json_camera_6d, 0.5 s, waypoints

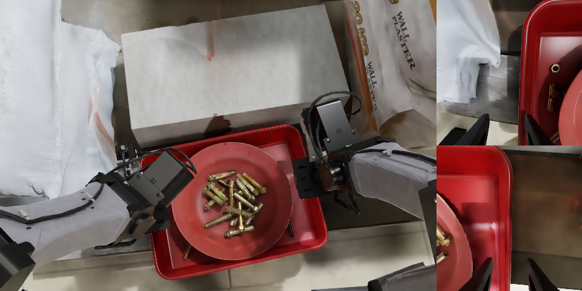R 175 57 874, -3 13 99, 98 -19 5, 38. L -141 121 850, -12 14 98, 97 -17 14, 40. Camera 907, -1 -34 -94
{"right": {"position": [0.175, 0.057, 0.874], "rotation": [-0.198, -0.973, 0.120, 0.980, -0.193, 0.053], "gripper": 0.038}, "left": {"position": [-0.141, 0.121, 0.850], "rotation": [-0.188, -0.976, 0.113, 0.975, -0.171, 0.144], "gripper": 0.040}}

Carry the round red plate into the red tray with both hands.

{"right": {"position": [0.175, 0.057, 0.874], "rotation": [-0.198, -0.973, 0.120, 0.980, -0.193, 0.053], "gripper": 0.038}, "left": {"position": [-0.125, 0.114, 0.845], "rotation": [-0.194, -0.974, 0.120, 0.980, -0.187, 0.068], "gripper": 0.041}}
